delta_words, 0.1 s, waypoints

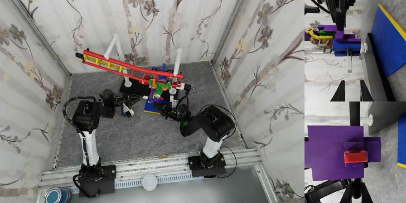R 8 833 457, -83 10 55, 10 99 -3, 13. L -111 858 525, 97 9 24, -8 100 -2, 23. Camera 961, -2 86 51, 100 2 0

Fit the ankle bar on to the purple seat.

R ccw 1 close 13 L right 3 up 3 near 5 tipaway 1 open 1
